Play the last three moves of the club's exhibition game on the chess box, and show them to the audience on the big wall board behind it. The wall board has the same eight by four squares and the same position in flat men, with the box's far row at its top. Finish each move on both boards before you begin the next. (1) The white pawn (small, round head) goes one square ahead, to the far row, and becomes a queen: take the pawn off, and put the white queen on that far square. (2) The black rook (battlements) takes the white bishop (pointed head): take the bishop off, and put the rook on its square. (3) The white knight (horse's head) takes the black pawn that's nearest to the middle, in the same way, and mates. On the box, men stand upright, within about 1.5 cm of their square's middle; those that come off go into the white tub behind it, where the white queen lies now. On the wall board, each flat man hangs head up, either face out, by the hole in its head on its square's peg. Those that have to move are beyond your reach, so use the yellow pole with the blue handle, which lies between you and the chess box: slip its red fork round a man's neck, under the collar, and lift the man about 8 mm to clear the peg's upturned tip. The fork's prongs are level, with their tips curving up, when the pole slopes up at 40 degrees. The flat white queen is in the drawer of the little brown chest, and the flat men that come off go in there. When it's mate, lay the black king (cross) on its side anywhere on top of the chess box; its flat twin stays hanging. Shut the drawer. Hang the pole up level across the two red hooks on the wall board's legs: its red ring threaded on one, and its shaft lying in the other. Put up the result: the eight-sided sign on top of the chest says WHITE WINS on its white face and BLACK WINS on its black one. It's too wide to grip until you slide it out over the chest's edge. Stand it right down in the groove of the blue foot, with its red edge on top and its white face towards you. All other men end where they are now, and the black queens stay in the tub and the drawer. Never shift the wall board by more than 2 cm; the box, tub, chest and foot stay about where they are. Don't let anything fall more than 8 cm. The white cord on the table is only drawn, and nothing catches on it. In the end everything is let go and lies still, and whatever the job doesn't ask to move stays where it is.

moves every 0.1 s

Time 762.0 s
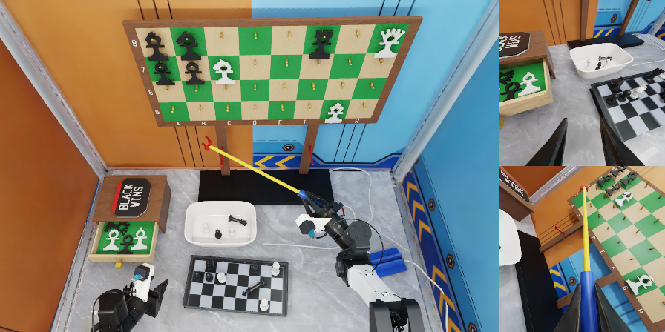C556 R538717373437489577544414524018 L431754322530549582594496467045

R477508520512491487490 L459490511511490501500
R477512520511491487490 L461490512512491502500
R477513520510491487490 L461490512513491502500
R477512519510491487490 L461491512513491503505
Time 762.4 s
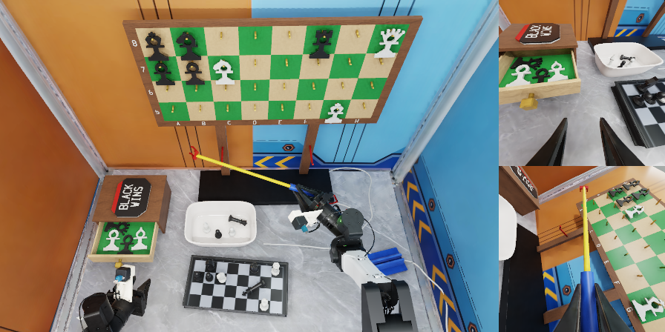C556 R533719380429488570532407516018 L417759323518550585598494483046

R476512519510491487490 L460491513513491504505
R476514519510491487490 L459489514514491505500
R476518522509491487490 L458488517515491507500
R477520524508491486490 L458489519515490508500
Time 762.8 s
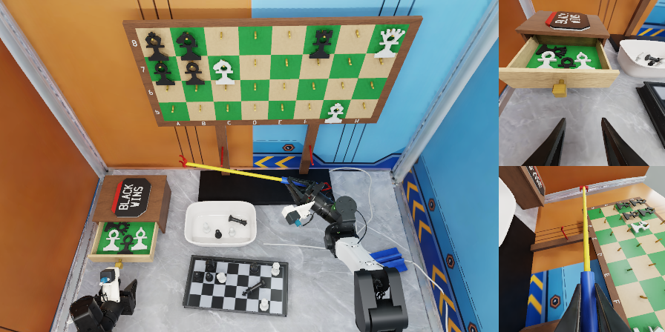C556 R527720388423488562520402505018 L404766325507550586600493496050

R479520522506492488490 L462486520514492508500
R483518524503494491490 L472479528515495509500
R487517523500495493490 L480471534516498510500
R490516523498497495490 L485466538517499510500
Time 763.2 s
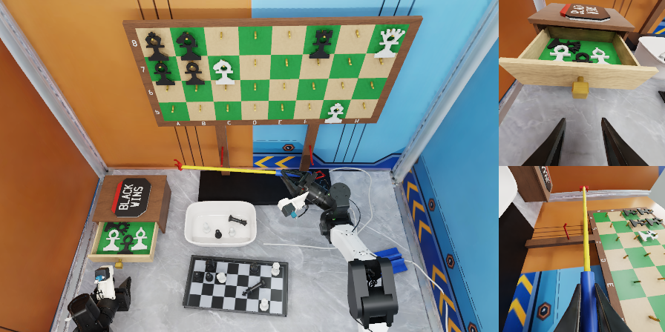C556 R524721395419489557512401498018 L398770329502550587600494501050

R493516515496498497490 L487463532517499509500
R495516513495498498490 L490467522515499507500
R496515512495498498490 L493473513512499505500
R497514513496499499490 L495477510510500504500
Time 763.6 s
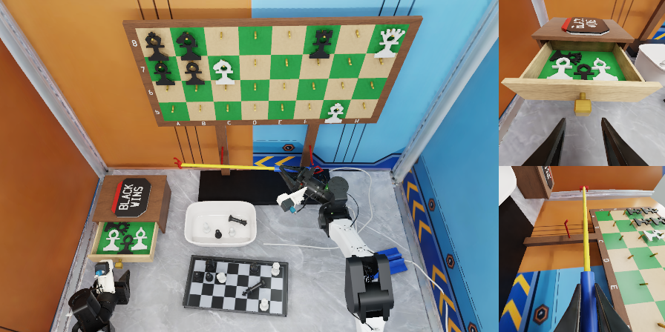C556 R523722399418490556510401497018 L397768332500545589600497501050

R498514512495500499490 L497480508509500503500
R498514512495500499490 L498482507508501503500
R499514511495500499490 L498483507508501503500
R499516507494500499490 L498483507508501503500
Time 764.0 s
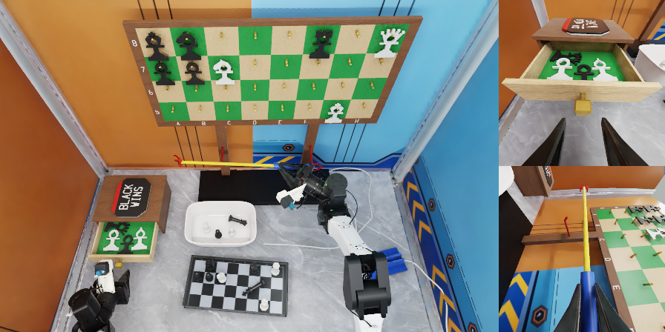C556 R523722402418490556510401498018 L397768332500545589600497501050

R498519503493500499490 L498483507508501503500
R498518501494499499490 L498482507508501503500
R498517501494499499490 L498482507508501503500
R498517502494500499490 L499483506508501503500
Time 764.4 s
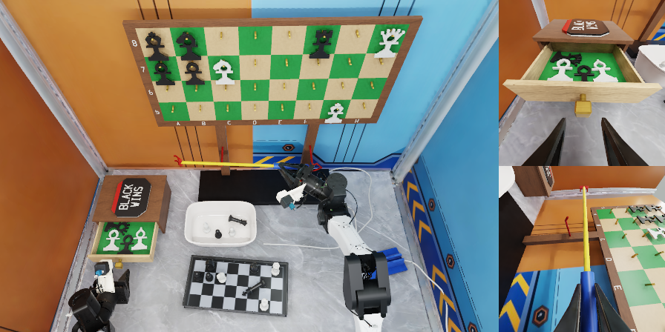C556 R523723402418491556510401498018 L397767333500545590600497501050

R498517502494500499490 L499484506507501503500
R498517502495500499490 L499485506507501503500
R499516502495500499490 L499485506507501502500
R498516502495500499490 L499485506507501502500
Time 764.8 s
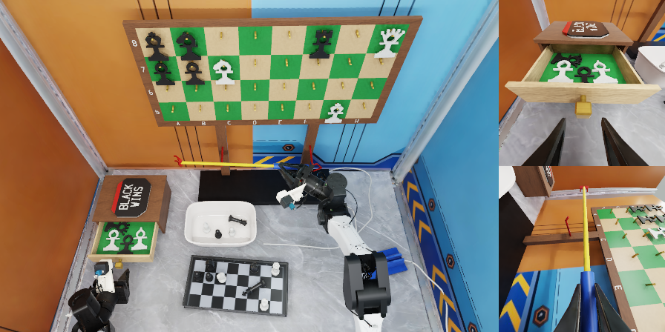C556 R523723402418491556510401499018 L397767333500544590600498501050

R498516502495500499490 L499486505506501502500
R498516502495500499490 L499486505506501502500
R499516502495500499490 L499487505506501502500
R499516502495500499490 L499487505506501502500
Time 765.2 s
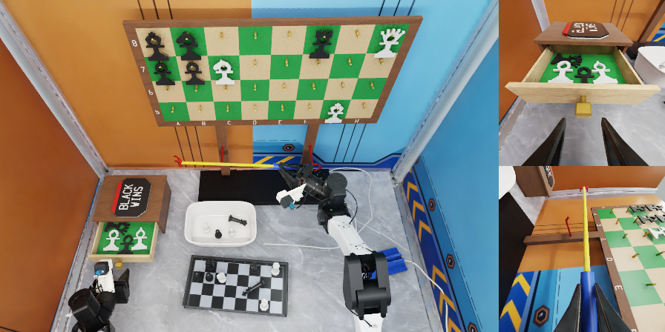C556 R523723402418491556510400499018 L397767333500544590600498501050

R499516502495500499490 L499487505506501502500
R499515502495500499490 L499487505506501502500
R499514501496500499490 L499487505506501502500
R499514501496500499490 L499488504505500502500
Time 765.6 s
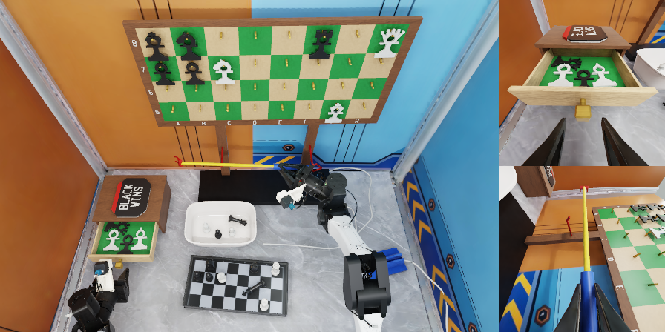C556 R523724402418492556510400500018 L397765334500541591600499500050

R499514501496500499490 L499491503504500501500
R499514501496500499490 L500494502
R499514501496500500490 L500495501
R499514501496500500490 L500497501
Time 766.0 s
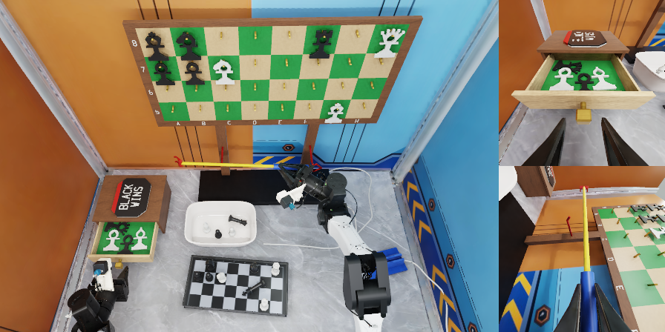C556 R523724402418492556509400499018 L397764334500540592600499500050

R499513501496500500490 L500497500
R499513501496500500490 L500498500
R499514501496500500490 L500498500
R499513501496500500490 L500498500
R499513501496500500490
R499514501496500500490
R499514501496500500490
R499514501496500500490
R499513501496500500490
R499513501496500500490
R500513501496500500490 L500498500
R500511501496500500490
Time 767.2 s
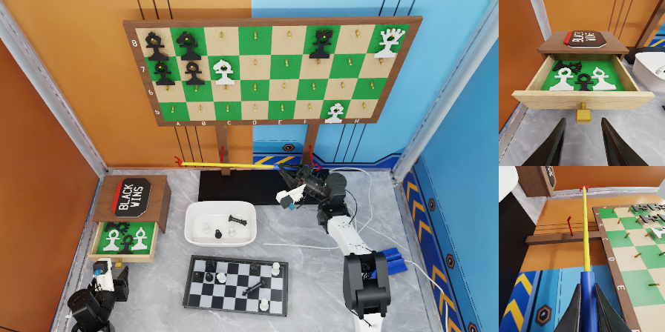C556 R523724402418492556509400500018 L397764334500539592600499500050

R499511501496500500490
R499511501496500500490
R499511501496500500490
R500511501496500500490
R500511501496500500490
R500510501496500500490
R500509501497500500490
R500508501497500500490
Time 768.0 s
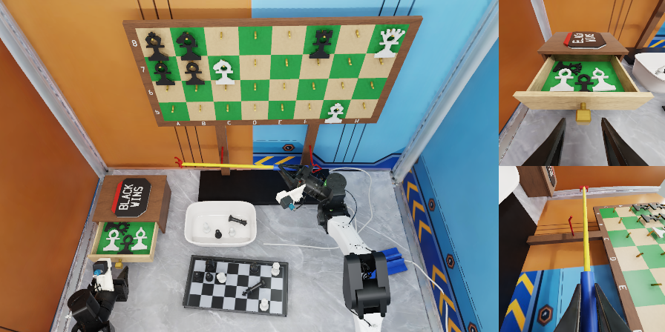C556 R523725402418493556509400500018 L397763334500539592600499500050

R500508500497500500490
R499507500
R499506500
R500506500
R500506500 L500500511
R500506500 L500500522
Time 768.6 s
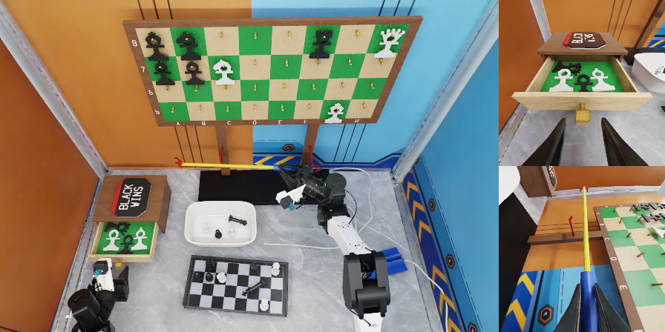C556 R523725402418493556509400501018 L398764335501539592600499499050

R499506500 L498500536
R500506500 L494498544
R500506500 L492499545500497501500
R500505500 L492501544499497501500
